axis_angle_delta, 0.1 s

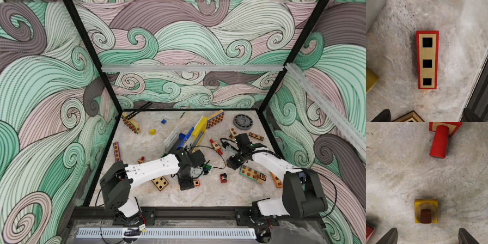R 270 -230 53, 21 16 -96, 64 -77 1, 63. L 146 46 99, 2 -8 -100, -98 -19 0, 74. Camera -116 52 876, 65 1 -76, 0 -100 -1

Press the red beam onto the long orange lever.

right position: -0.4 -2.8 2.7; rotation: -0.39 0.48 -0.79 4.5; gripper: 7.5
left position: 0.3 -0.6 0.5; rotation: -0.99 -0.13 -0.01 7.2; gripper: 7.5
